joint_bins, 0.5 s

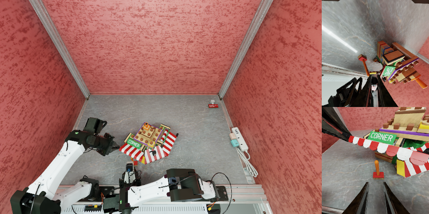R joints 97 122 86 -52 65 93, 100 111 94, 90 13 -43, 10 -99 -8, 31. L joints -11 62 53 -62 25 -74, 202 192 151, 20 -47 -86, 81 -41 42, 11. Camera -122 -36 893, 63 -1 -77, -1 -100 1

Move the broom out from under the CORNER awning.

127 128 127 131 129 127 88 128 128 128 128 128 128 0
